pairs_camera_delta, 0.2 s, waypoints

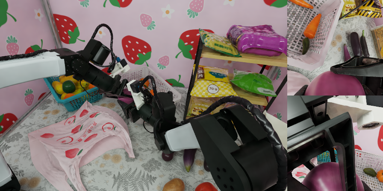R -61 6 642, -68 -47 56, 72 -54 43, 64. L -60 3 646, 71 47 52, 62 -8 -78, 64. Camera 615, 0 -78 -63

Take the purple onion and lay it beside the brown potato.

R: grip=-12 | L: position x=+0 y=+1 z=+0 rotation rx=-0.5 ry=-0.4 rz=-0.3 grip=+12
